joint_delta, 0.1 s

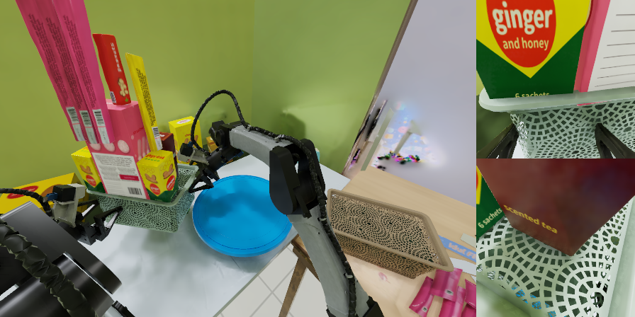R joints 32 136 129 -63 -54 -69, 365 162 167, -27 79 -55, 94 35 4, 85. L joints 64 69 30 -7 77 47, 249 365 175, 94 -29 -16, -30 -95 -4, 78. Camera -84 -4 554, 83 1 -55, 0 -100 -1

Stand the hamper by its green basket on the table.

R549557569506447483499 L516558497482604582498
